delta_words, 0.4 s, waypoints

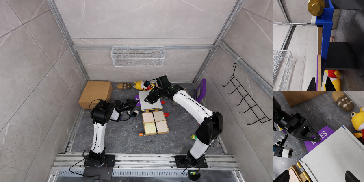R 84 655 501, -57 74 36, 53 0 85, 80. L 5 785 543, 90 1 43, 0 100 -2, 14. Camera 892, 0 76 65, 100 0 0

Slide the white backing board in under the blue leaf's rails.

R right 94 down 28 away 7 tipnear 12 cw 24 tipleft 1 close 15 L left 1 up 1 near 4 tipaway 1 open 22
